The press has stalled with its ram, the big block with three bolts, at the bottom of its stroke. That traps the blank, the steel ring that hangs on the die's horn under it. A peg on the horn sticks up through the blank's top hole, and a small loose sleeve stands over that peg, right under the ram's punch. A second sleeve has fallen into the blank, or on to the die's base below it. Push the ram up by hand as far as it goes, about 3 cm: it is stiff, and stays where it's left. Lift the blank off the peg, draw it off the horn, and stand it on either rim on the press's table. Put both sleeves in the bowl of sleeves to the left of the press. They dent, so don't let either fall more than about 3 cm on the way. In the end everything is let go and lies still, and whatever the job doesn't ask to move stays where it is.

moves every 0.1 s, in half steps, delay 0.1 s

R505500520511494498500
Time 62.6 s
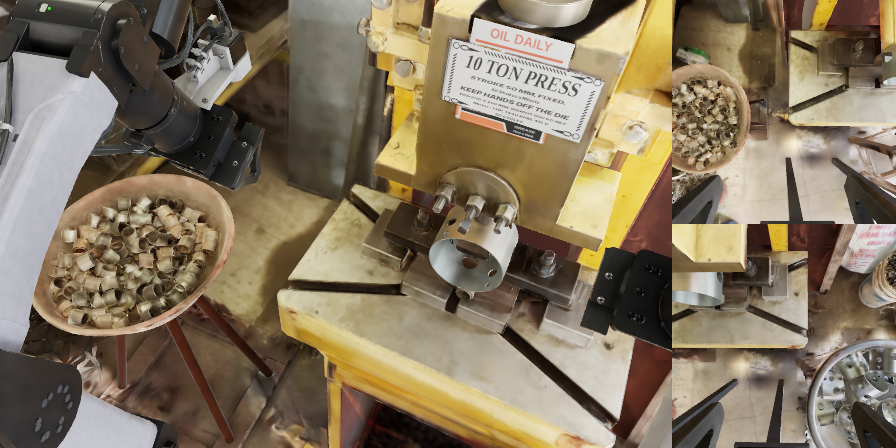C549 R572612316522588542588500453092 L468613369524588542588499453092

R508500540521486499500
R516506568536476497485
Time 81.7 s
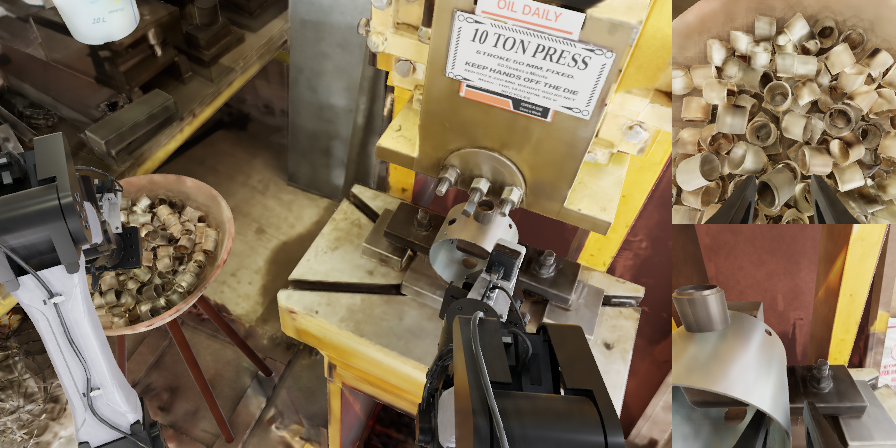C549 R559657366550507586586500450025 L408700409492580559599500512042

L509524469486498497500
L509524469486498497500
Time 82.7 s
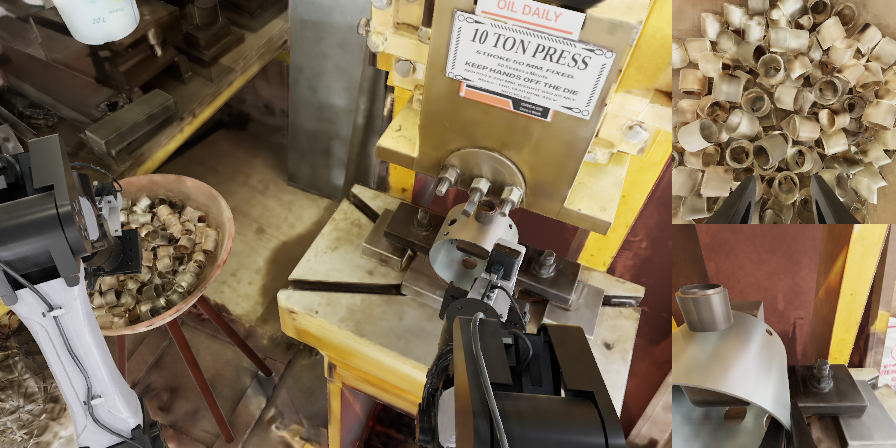C549 R559657366550508586587500450004 L412696401496585552599498512042

R501462502 L600366457525544494500
R502454503 L615368454528550492500
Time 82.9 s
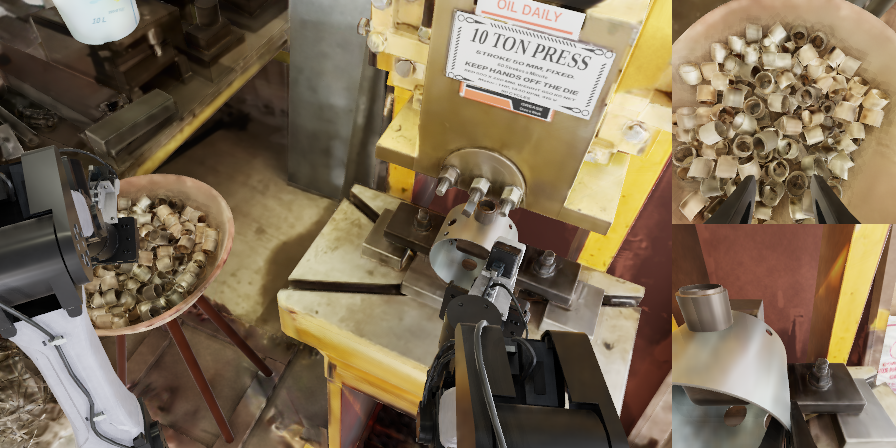C549 R559656365550511586587498450004 L418682398500581559600497503042

R501458506506502499498 L625372451529558489500
R503466508509502499498 L630374448528562488500
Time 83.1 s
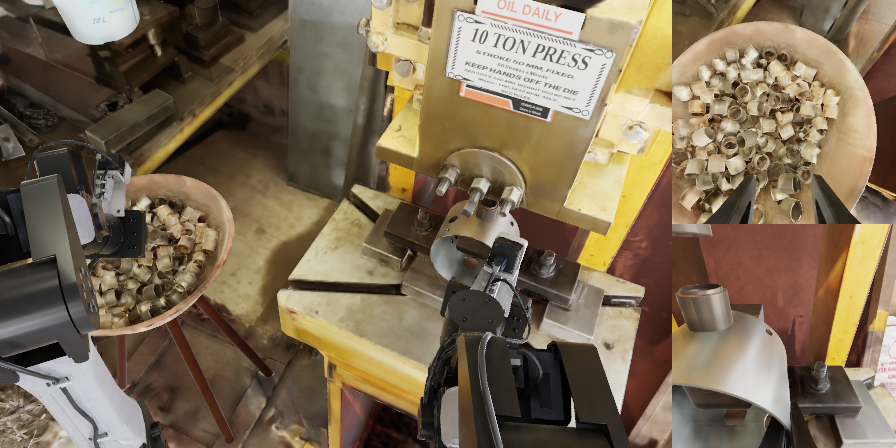C549 R559655366550511586587498450004 L424674396507577564600497494042

R501474506509502499498 L641370446529570487500
R502478503509502499498 L647366444531576486500
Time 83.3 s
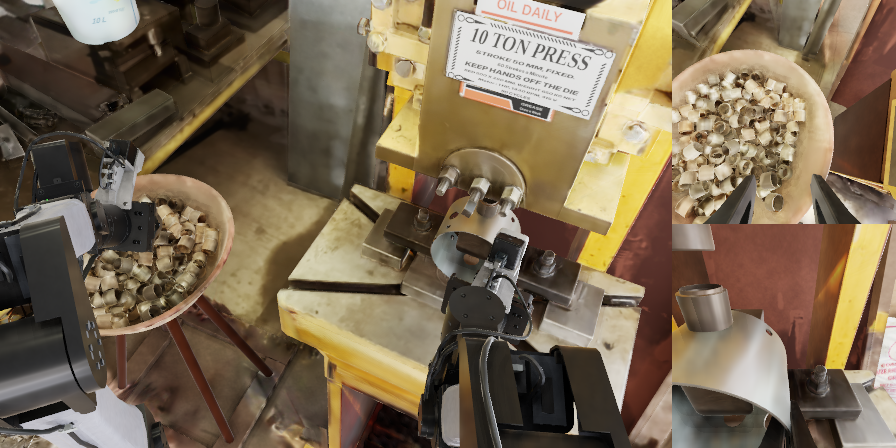C549 R559654366550511586587498450004 L432663393517571569598496479042

R501476502509502499498 L655380435527584483506
R501476502509502499498 L658388428523588481506
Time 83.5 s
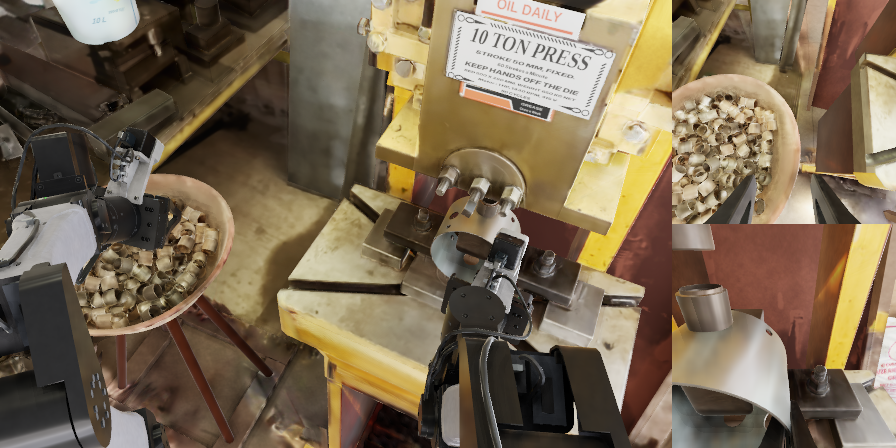C549 R559654366550511586587498450004 L443654389531565569593495462044

R500478500509500499498 L661392426522592479506
R500478500509500499498 L661396422522594479500
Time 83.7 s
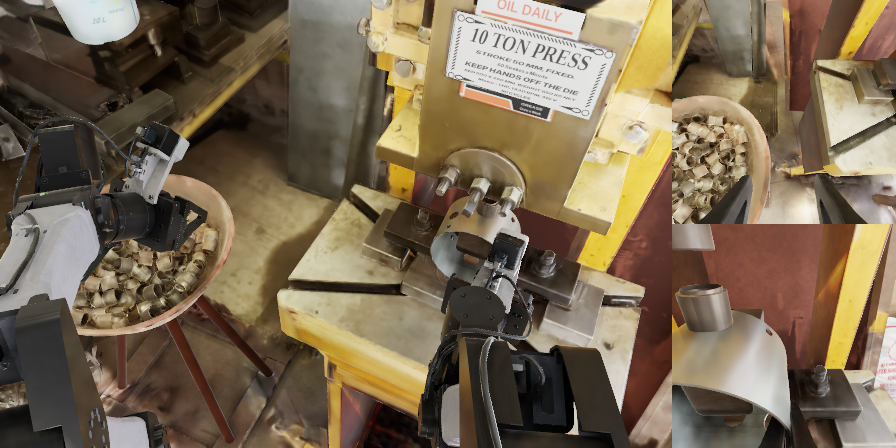C549 R559654366550511586587498450004 L457646384552559561579493439049

R499478498509500499498 L658404421520594478505
R499478498509502499498 L655412420516592476500
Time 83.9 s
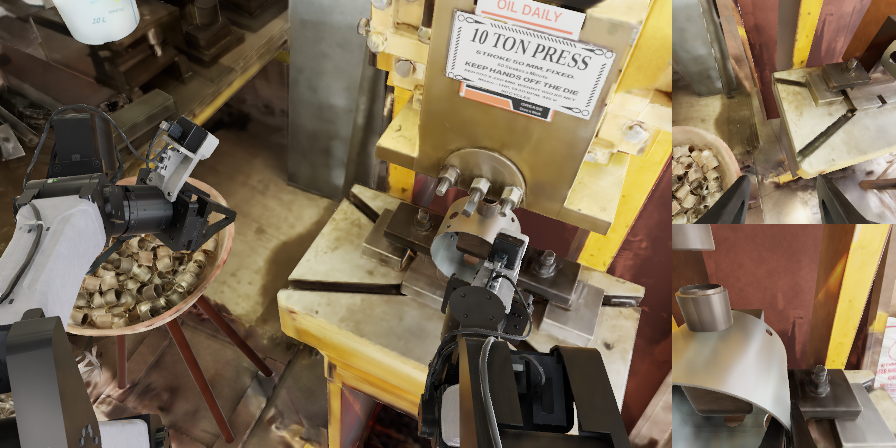C549 R559654366550511586587498450004 L469640379568554550563493423052

R499478498508502497498 L650414423516590476505
R500478500508502497498 L645422427514588477500
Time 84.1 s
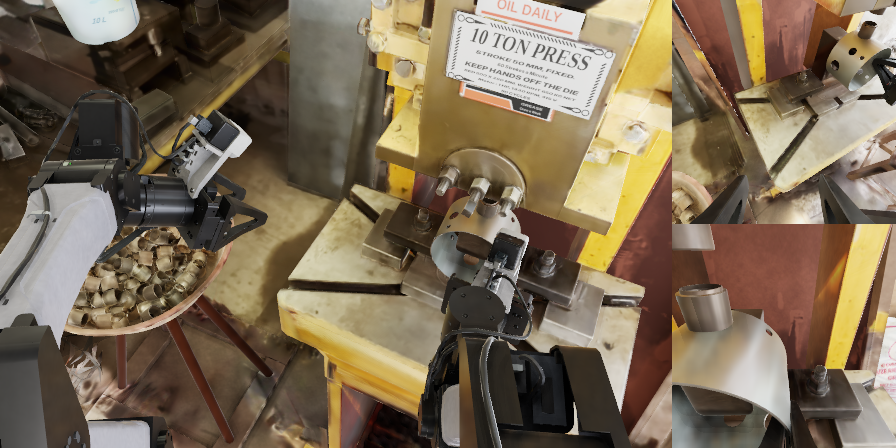C549 R559654366550511586587498450004 L479636375577551539548494413055

R498478501509500499498 L625430437512576478500
R501478502509500499498 L607432445512566481500
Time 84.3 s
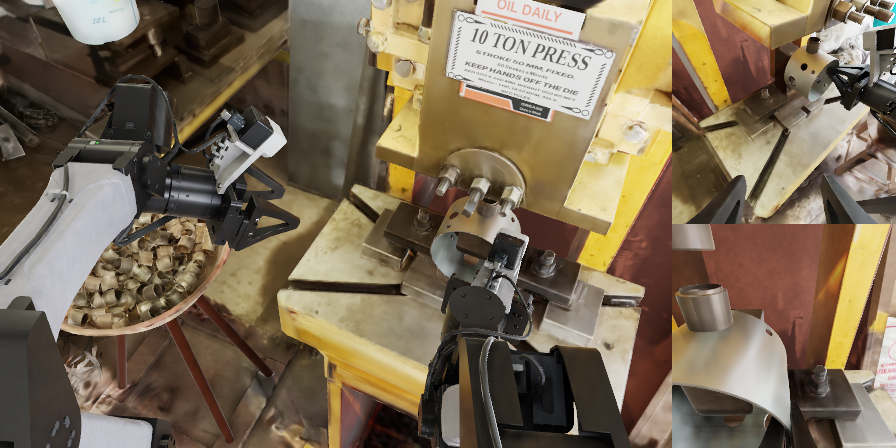C549 R559654366550511586587498450004 L490631371586547522527494404057

R501478502508500497498 L574446464509546485500
R500480504506500499498 L551458476507532489500
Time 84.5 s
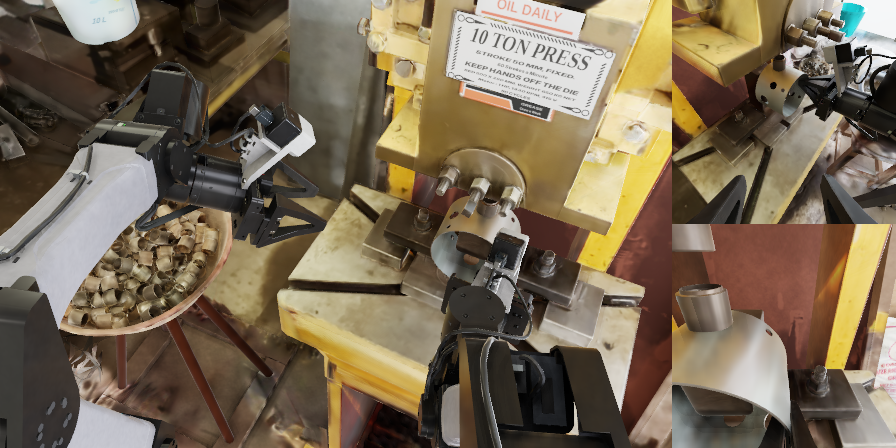C549 R559654366550511586587499450004 L499628367590543509512496401057

R500480504506500499498 L527470483504518491500
R500480504506500499498 L516476488502512492500
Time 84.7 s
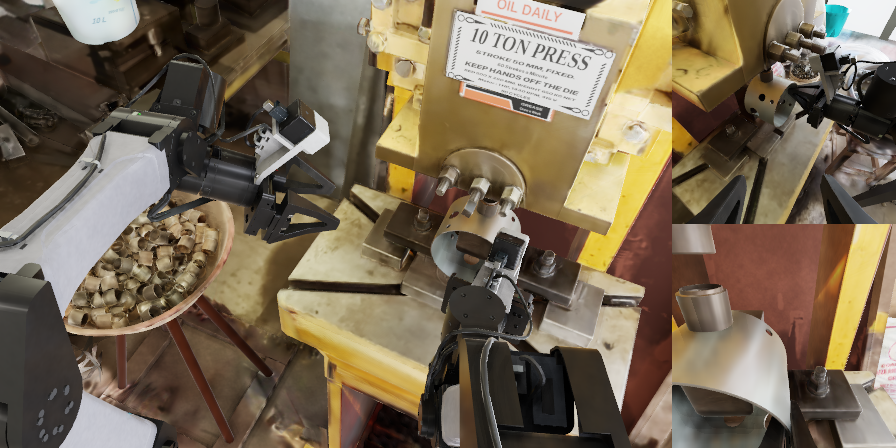C549 R559653366550510586587499450004 L502626366591542504505498400057

R500482504506500499498 L511476491502510492500
R500484504506500499498 L509476492502508492500
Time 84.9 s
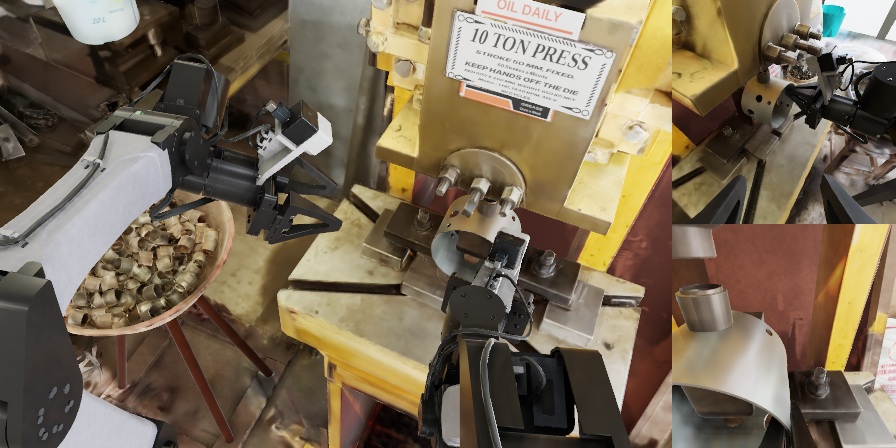C549 R559653366550510586587499450004 L503626366591542503504498400057

R500486504 L510478494500508493500
R499486503 L510478494500508493500
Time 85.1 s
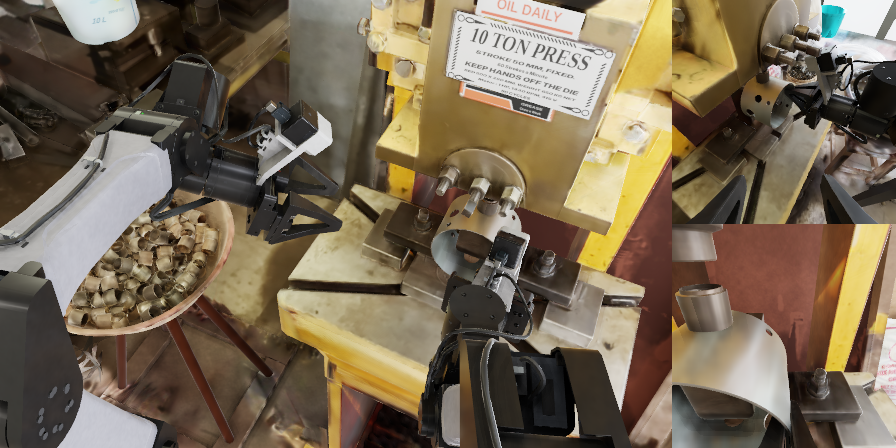C549 R559653366550510586587499450004 L503626366591541503504499400057

R501490502 L509480495500506493500
R500494500 L506488494500504496500
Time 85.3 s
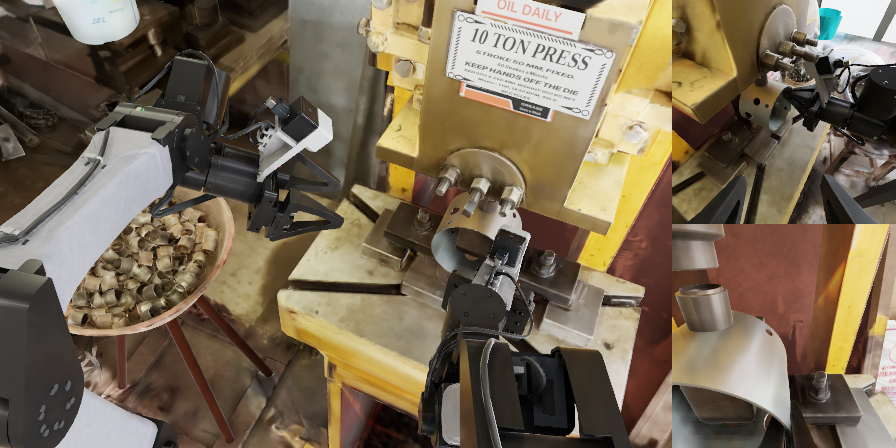C549 R559652366550509586587500450004 L504624366592540501502499400057

R500496500 L502496496
hold
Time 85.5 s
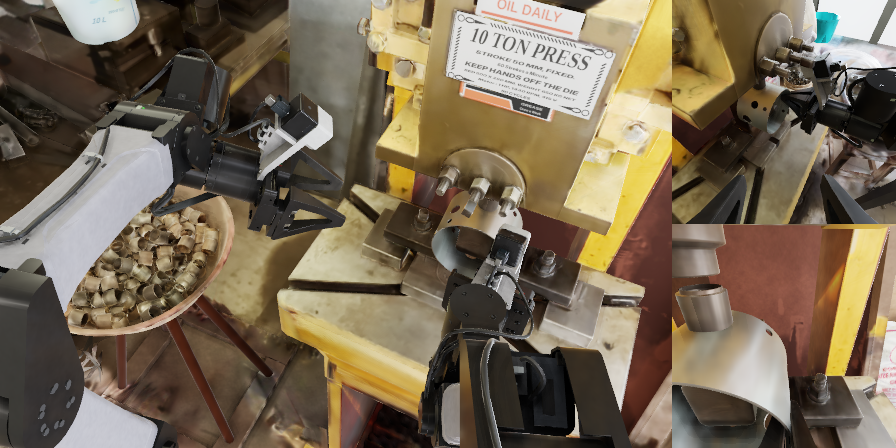C549 R559651366550508586587500450004 L504623365592539500501499400057

hold
hold
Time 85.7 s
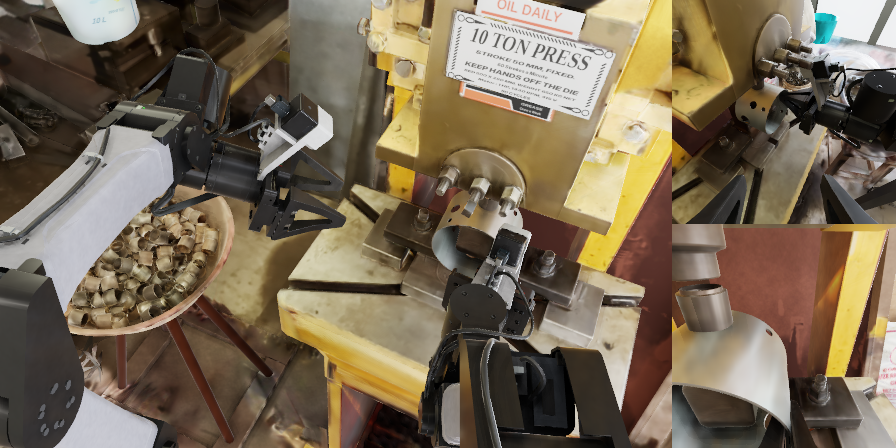C549 R559651366550507586587500450004 L504623365592538500501498400057

hold
R496496490
R493492481500502500498
R485494457 L499500503
R478500434500506500498
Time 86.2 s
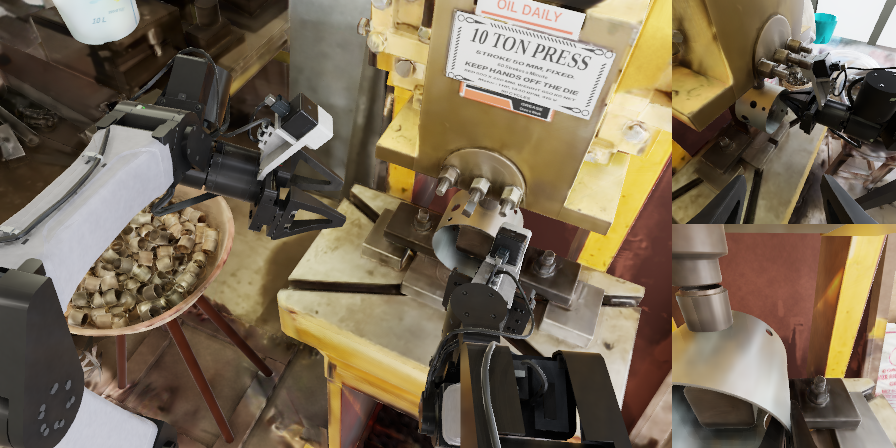C549 R559650366550508586587499450004 L504623365592538500501498400057

R465502421501508502498 L506500506
R460504421504512502498 L511504510500496500500
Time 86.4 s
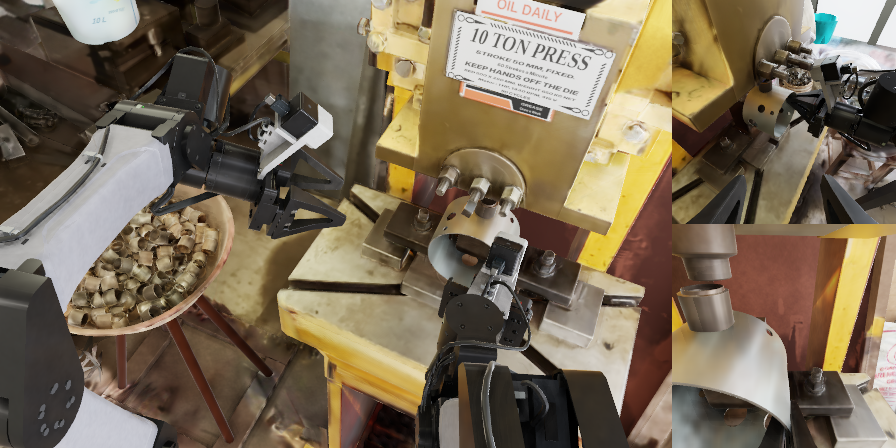C549 R556650361550508586587498450004 L504623365592538500501499400057

R444506440504510502498 L526514512
R427510458505510504498 L538520516503494501500
